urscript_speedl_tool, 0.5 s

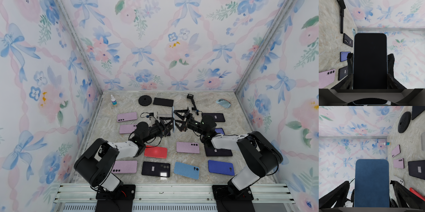R 88 674 464, -87 0 49, 0 100 0, 91. L 67 675 423, 87 0 50, 0 -100 0, 69. Camera 885, 0 78 63, 100 0 0

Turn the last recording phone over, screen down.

speedl(in_tool([0.000, 0.001, 0.001, 0.01, -0.02, -0.01]), a=5) # right
rq_move(117) # right
speedl(in_tool([0.000, 0.000, 0.000, 0.00, 0.00, 0.00]), a=5) # left
rq_move(176) # left
